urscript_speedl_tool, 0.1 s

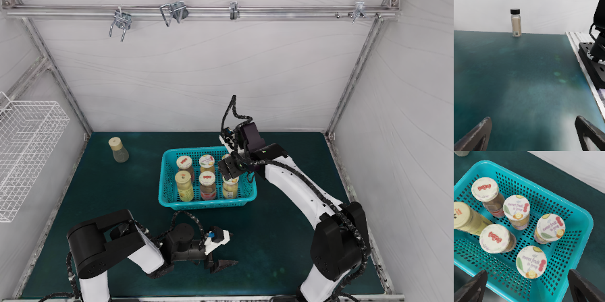R 21 675 522, -37 77 52, 82 0 58, 84. L 23 821 293, 95 28 14, 15 -1 -99, 85. Camera 895, 1 76 65, 100 -1 0

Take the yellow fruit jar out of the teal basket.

speedl(in_tool([-0.063, 0.006, 0.119, 0.02, 0.11, -0.03]), a=5) # right
rq_move(26) # right
speedl(in_tool([-0.022, 0.008, -0.003, -0.03, -0.06, -0.05]), a=5) # left
rq_move(27) # left
